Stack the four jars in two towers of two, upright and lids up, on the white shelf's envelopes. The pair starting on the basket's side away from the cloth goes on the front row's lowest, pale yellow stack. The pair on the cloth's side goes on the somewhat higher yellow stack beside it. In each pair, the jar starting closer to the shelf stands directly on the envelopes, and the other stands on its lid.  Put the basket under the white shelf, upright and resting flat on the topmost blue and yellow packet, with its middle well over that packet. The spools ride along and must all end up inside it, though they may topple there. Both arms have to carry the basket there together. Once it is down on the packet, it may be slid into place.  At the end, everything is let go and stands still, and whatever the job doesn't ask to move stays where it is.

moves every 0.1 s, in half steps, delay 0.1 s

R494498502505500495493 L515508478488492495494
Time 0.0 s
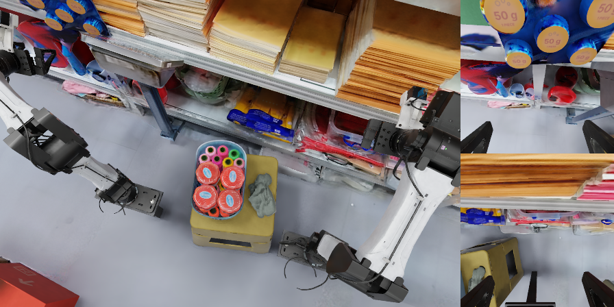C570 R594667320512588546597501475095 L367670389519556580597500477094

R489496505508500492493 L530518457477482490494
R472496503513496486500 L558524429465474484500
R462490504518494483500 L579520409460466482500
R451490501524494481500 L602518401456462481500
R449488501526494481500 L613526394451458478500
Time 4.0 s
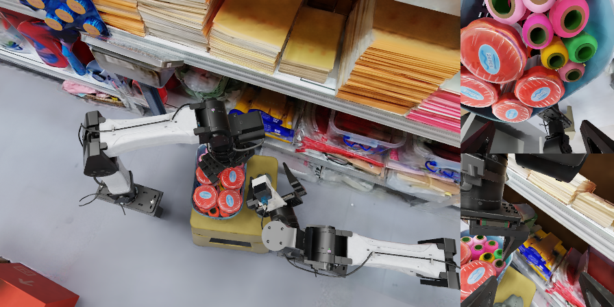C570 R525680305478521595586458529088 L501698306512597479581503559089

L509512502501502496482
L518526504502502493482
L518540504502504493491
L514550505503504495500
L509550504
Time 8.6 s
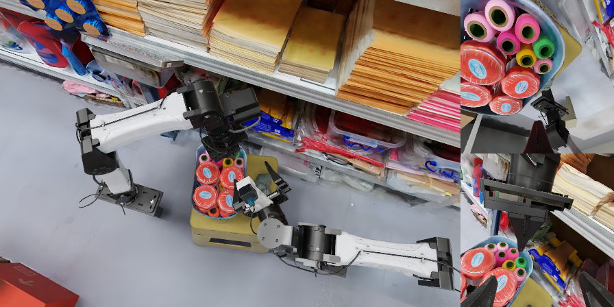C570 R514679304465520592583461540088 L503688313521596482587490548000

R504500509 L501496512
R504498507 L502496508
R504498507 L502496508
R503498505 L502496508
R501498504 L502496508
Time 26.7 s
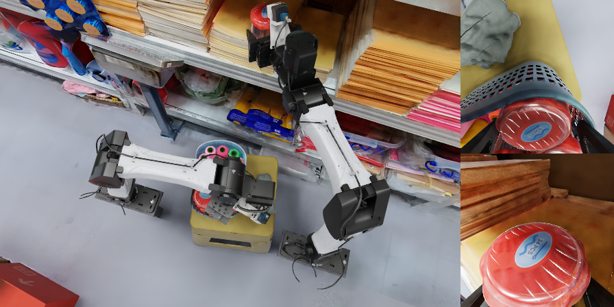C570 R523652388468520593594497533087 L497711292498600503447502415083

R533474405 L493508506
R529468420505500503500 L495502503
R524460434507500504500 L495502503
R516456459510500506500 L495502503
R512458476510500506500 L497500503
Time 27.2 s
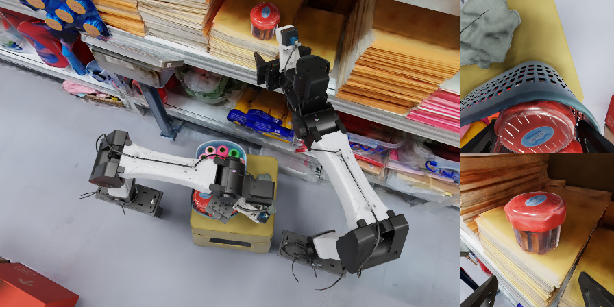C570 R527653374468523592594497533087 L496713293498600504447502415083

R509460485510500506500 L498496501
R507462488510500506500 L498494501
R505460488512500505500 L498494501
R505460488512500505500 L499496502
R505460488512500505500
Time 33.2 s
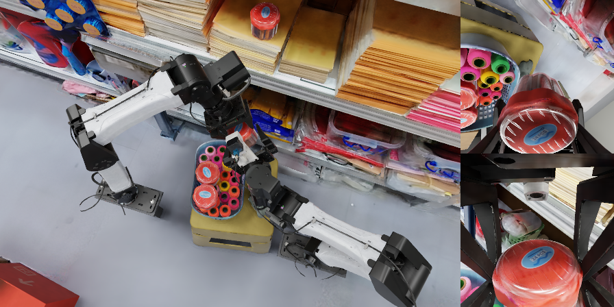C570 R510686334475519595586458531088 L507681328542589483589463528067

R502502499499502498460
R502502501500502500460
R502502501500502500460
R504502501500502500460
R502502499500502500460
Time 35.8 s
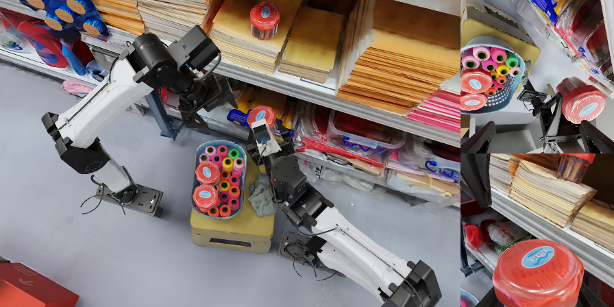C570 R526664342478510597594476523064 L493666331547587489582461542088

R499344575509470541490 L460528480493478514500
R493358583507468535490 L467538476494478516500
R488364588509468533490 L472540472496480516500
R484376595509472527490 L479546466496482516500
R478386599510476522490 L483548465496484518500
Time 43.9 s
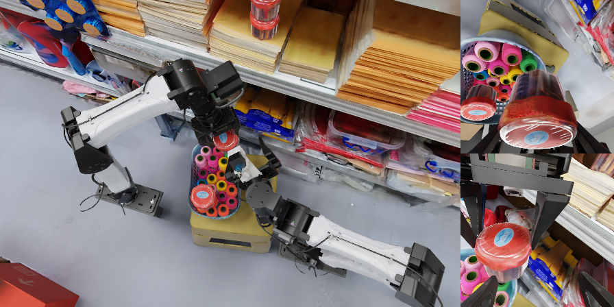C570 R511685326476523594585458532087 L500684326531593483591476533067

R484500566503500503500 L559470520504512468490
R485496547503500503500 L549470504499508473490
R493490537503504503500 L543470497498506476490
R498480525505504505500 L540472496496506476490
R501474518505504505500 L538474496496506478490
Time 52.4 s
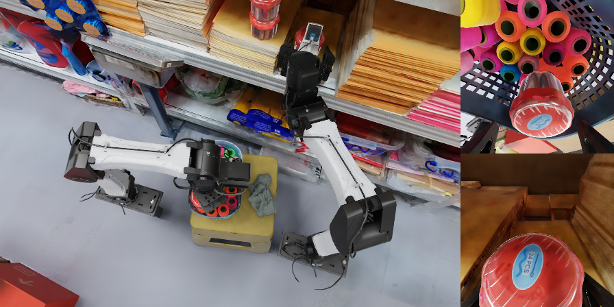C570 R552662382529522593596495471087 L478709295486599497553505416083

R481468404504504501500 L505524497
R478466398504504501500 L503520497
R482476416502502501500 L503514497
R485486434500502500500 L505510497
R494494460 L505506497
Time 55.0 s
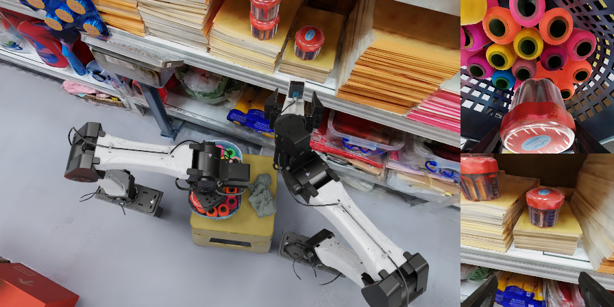C570 R540663347517520597598486486087 L478712294487599494554502416067

R470526425501480479500 L488440501500500506490
R468528424500478477500 L487418499497500488490
R466532424500478477500 L485408498495498472490
R465532429502478477500 L492406517491480465490
R464534433502478477500 L507404533484462461490
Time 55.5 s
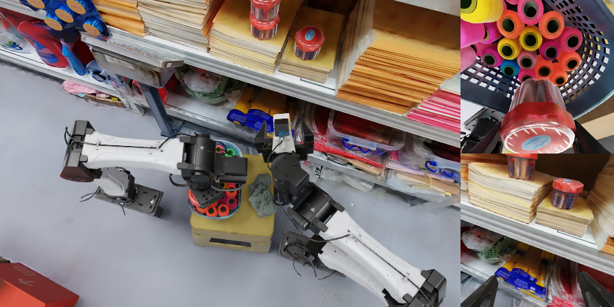C570 R532669330500518598597476504087 L477699295495600493556496417067

R461536440503478479500 L531420562477438467490
R459532445505476480500 L546436575472424472490
R455530454506476482500 L562448585467414476490
R451524463507476486500 L575452590463408477490
R447518479506480490500 L588460591458406480490
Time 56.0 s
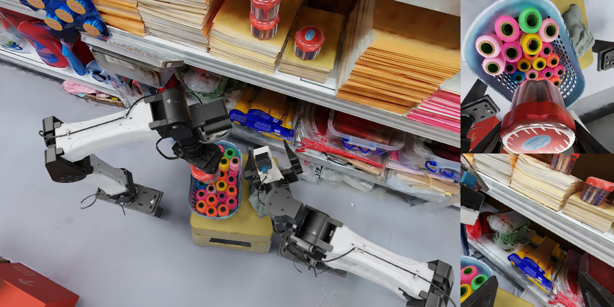C570 R522678317481517597590464524087 L485688314519596481589475463067

R444514490507480494500 L598464590455408479490
R441512513505484497500 L598464576455414479490
R436516531505484497500 L597462563457420478490
R444510556504486499500 L588462543462436481490
R457504573504490501500 L578464529468450481490
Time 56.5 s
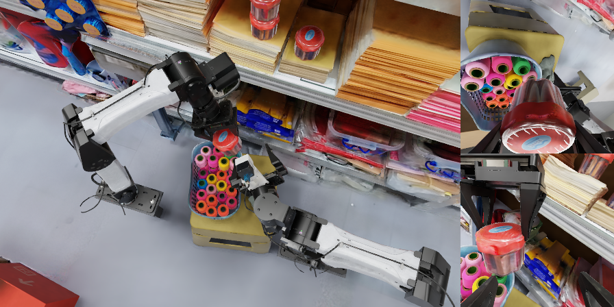C570 R513685322476520595585458530087 L501684329537589473593467518067

R470500574505494503500 L555472514479472485490
R472490565505494505500 L535478507491488488490
R475482548506496507500 L523480502497496488490
R481474538506496507500 L519480503499498490490
R484468525506496507500 L517482502499498490490
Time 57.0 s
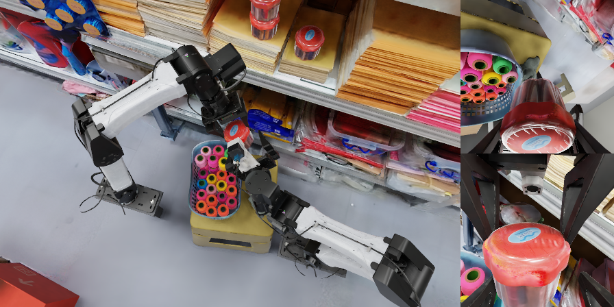C570 R511690332477523595585457531087 L504683330540587472590467528067

R486470518506496507500 L517482502499498490490
R487472514508498506500 L517482502499498490490
R488474511507498504500 L515484502499500490490
R490476511505498505500 L513488503500500492490
R490478511505498503500 L509494502
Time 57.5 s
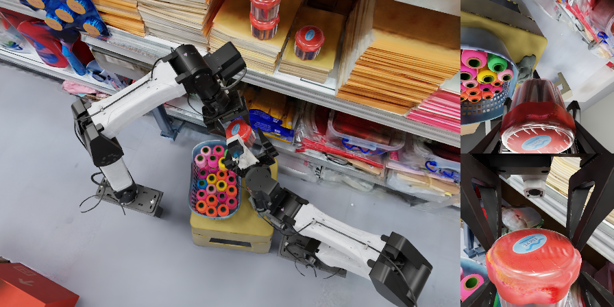C570 R511688333476521595585457531087 L506681330544585471589464528067

R492480508 L504496501
R493486506
R496494501
hold
hold
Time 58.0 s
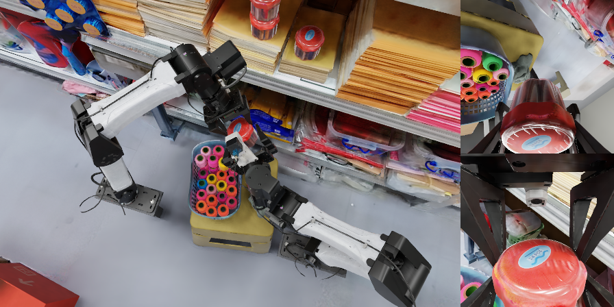C570 R510686334475519595585458530087 L507681330544585471589463529067

hold
R500500500500500500460
R500500500500500500460
R500500500500500500460
R500500500500500500460
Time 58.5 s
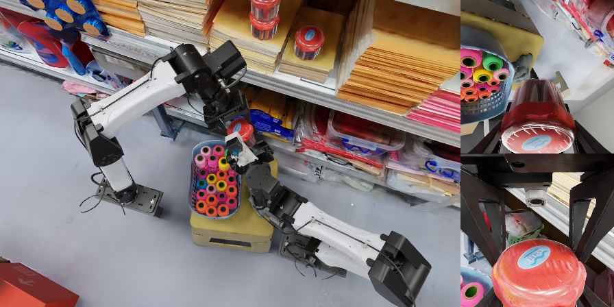C570 R510686334476519595585458530064 L507681330544585471589463529067

R500500500500500500460
R500500500500500500460
hold
hold
R502502499 L495500497501500502522
L491500496499502504522
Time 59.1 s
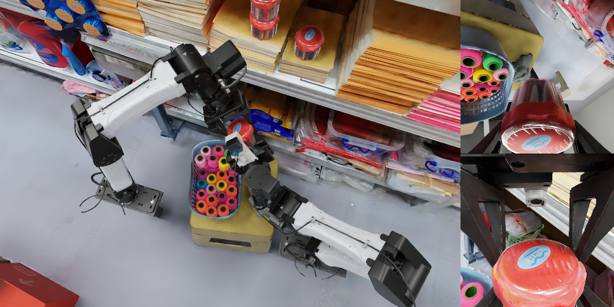C570 R510686334476519595585458530064 L507681330544585471589463529077

R506502492498502499490 L482488496499502504520
R509504487 L472478495498502507500
R513502478 L465466501501504504500
R519496470501506502490 L460458504502506501500
R539484475504514509490 L451458501520518497500
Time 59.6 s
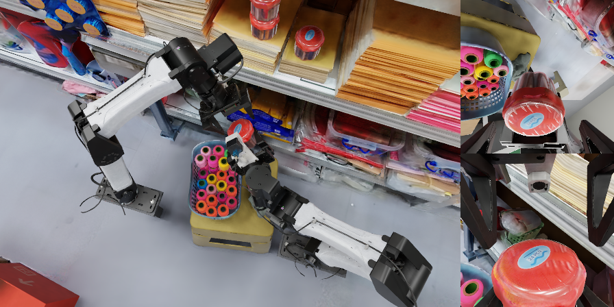C570 R510685331476519595585457530064 L504673332547584474587460527088

R560480486505522513490 L441462495538530494500
R583462507507532519490 L430474477553546498500
R590444522510538524490 L419478467566556501500
R594418542514544529490 L420498455573566512500
R588392553517544533490 L428518446575574520500
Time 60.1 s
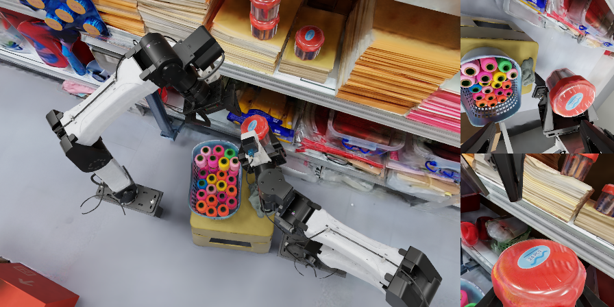C570 R522677334490511599593465514064 L494668329546588487588453494088

R584366567522542538490 L435538443576578528500
R579364574522542538490 L438548446577578534500
R572376585521536534490 L444554444575578534500
R566380588521532532490 L447554446575578534500
R560394594519524526490 L451558447575578534500
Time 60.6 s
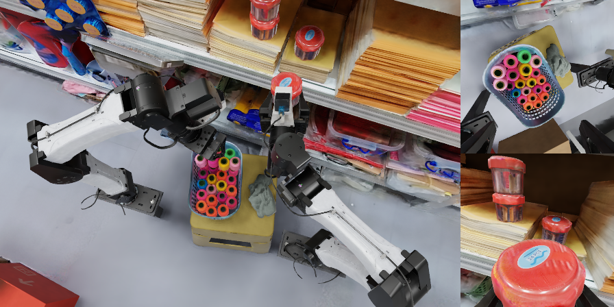C570 R539647354520496598597487480064 L482678311527596506570485430088

R551406598518518522490 L456558450575578532500
R538440604512506513490 L460560450574578530500
R528466608506498509490 L465560453574578528500
R522488600503494505490 L469558454575578526500
R519496590501494504490 L474558455574580524500
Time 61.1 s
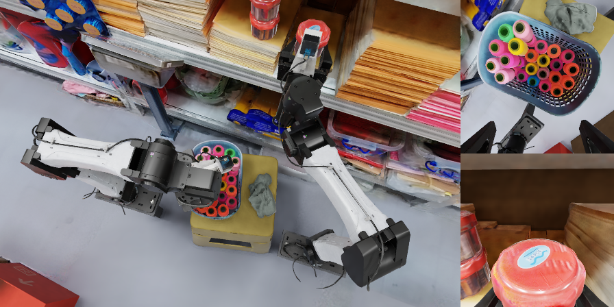C570 R549637376529492595595495470064 L475691295518594531519527406088

R513504567501496504490 L479558458574580524500
R511508551 L481560459574580524500
R506516530 L483552465572576522500
R503516518503498503490 L484546469568574522500
R500512506505498505490 L484536477558562516500
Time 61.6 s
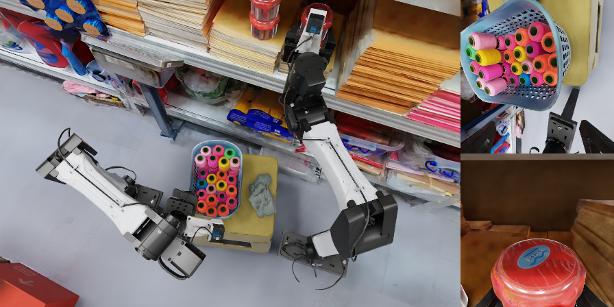C570 R552640384529493596595494471064 L471702284523583552470556423088

R499516502503498503490 L483530484549552514500
R499518502 L492514500537534507500
R499518502 L499502511525520502500
R501516502 L501492518518512497500
R501516502 L499492521516510498500
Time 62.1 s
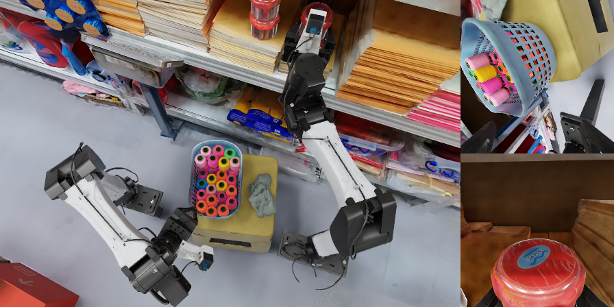C570 R552640385528492596596495471064 L469707279529576558452564440088

R501516502 L499492521516508498500
R498516501 L499492521516508498500
R498514501 L498492517514506498500
R498508501 L497492513510504499500
L496492509506502500500
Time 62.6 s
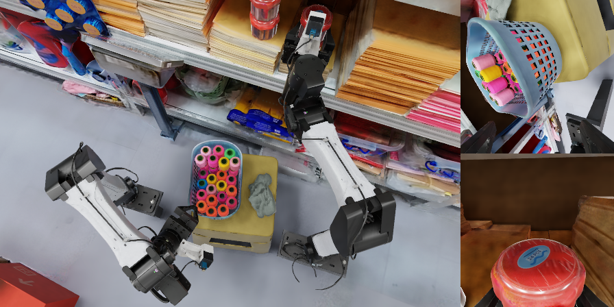C570 R552642385528493596596496471064 L470706282531572562452568445088

L496494507
L497496503
L496498501
hold
hold
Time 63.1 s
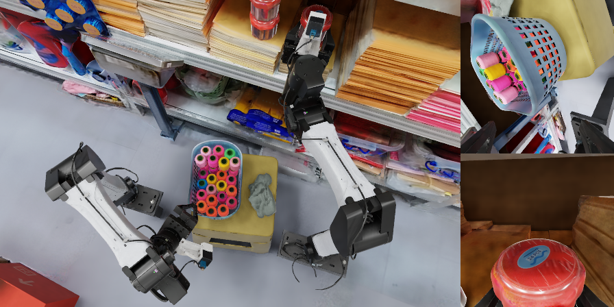C570 R552642385528492596596496472064 L469705282531571563451569447088

hold
hold
R500500500500500500525 L500500500498500499460
R500500500500500500525 L500502500498500501460
R500500500500502500522 L500502500498500501476
R499502498
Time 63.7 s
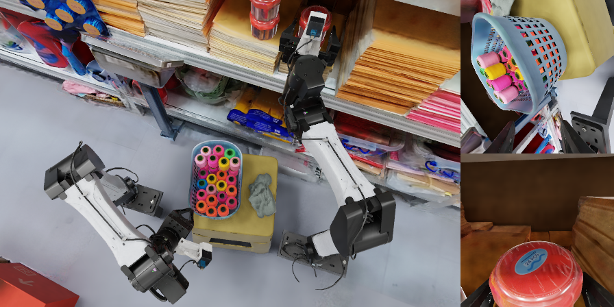C570 R552642385528492596596497471088 L469705283532571562451569446046

R501504487
R500504477498504499500
R496502452498506499500
R488488424500506500500 L501502498
R480472402 L501502496
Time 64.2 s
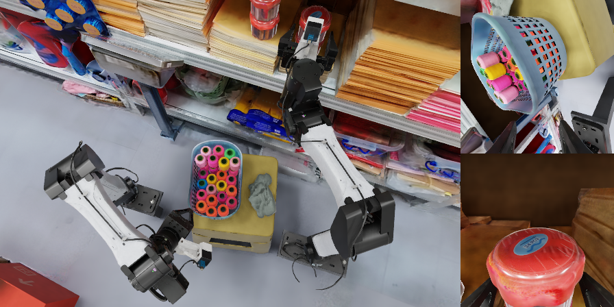C570 R550646381529495596596495471088 L469705283531571563450569447045

R483466395504504501500 L501502496
R490482414
R493498436496506501500
R490532439486502510500
R482556430478500518500
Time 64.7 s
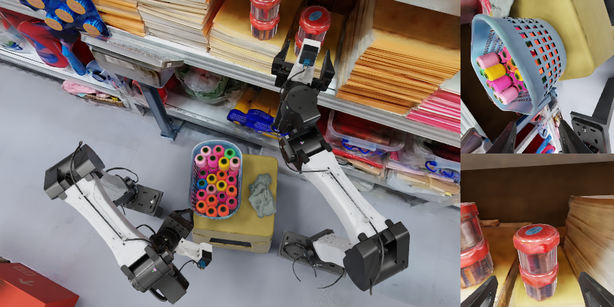C570 R545642366528493596596499472088 L469705282532572562451568446045

R474580410471496530500
R473592396469494539500
R470610386465494546500
R470624380461494549500
R467630374460494552500
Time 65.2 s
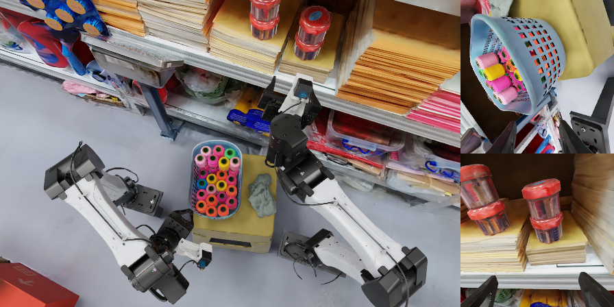C570 R535657346517515597596519480088 L469705282531572562450568446045

R470636369458494552500
R471636367456496553500
R476632368456498553500
R476628370456500553500
R477626372455500551500
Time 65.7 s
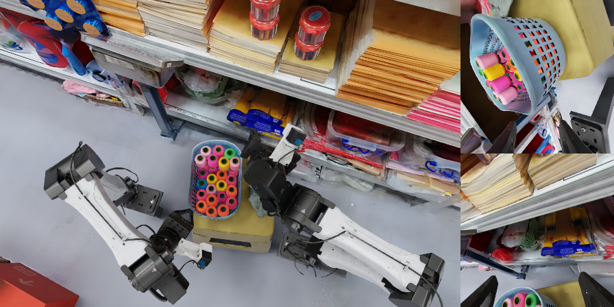C570 R522680320495541591586547484088 L469705282531572562450568446045

R476618376454500547500
R477610380454502545500
R479598390456502538500
R483588397461502533500
R491572418470500520500
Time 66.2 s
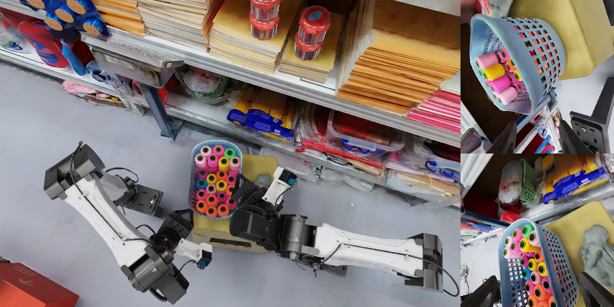C570 R511701294472561574570566473088 L469705282531572562450568446045

R497558435477498508500
R507536465487500499500
R514520484495502495500
R520510497500502492500
R520508499502502491500
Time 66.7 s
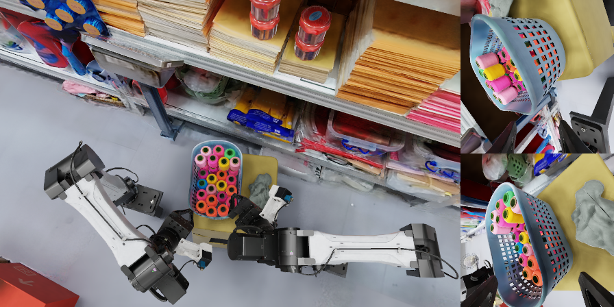C570 R509706288467565569566568468088 L469705282531572562450568446045

R520508499501500489500
R520508499503500489500
R518506499503500489500
R515502500502500493500
R509498504
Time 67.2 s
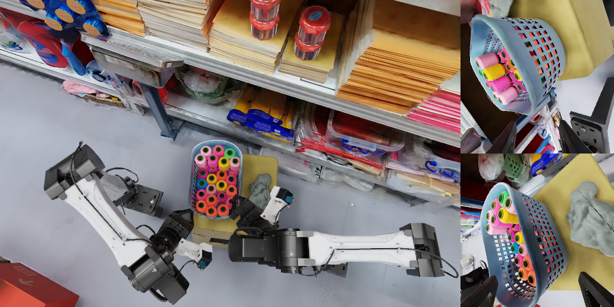C570 R511707287470566568569565468088 L469705282531572562451568446045

R505496505
R503496503
R501496504
R501496504
hold
